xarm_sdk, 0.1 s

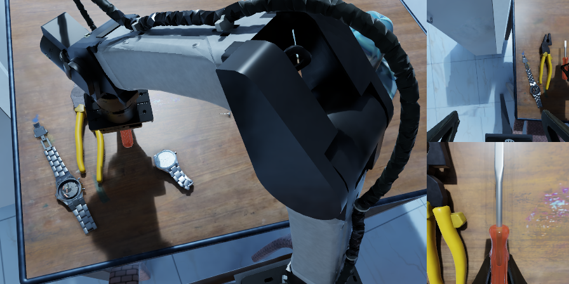R 348 9 36, 23 1 -97, 1 -100 -1, 19. L 273 280 300, 44 2 -90, 4 -100 0, 93. Camera 41 -21 542, 41 -22 -89, -26 -96 12
right.set_servo_cartesian([348.4, 8.5, 35.9, -179.5, -13.6, 0.4])
right.set_gripper_position(170)
left.set_servo_cartesian([273.3, 279.8, 300.2, -179.8, -26.2, 2.0])
left.set_gripper_position(850)

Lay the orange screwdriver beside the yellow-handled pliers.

right.set_servo_cartesian([351.9, 5.1, 20.8, -180.6, -13.9, -0.8])
right.set_gripper_position(0)
left.set_servo_cartesian([273.2, 279.8, 300.3, -179.8, -26.2, 2.1])
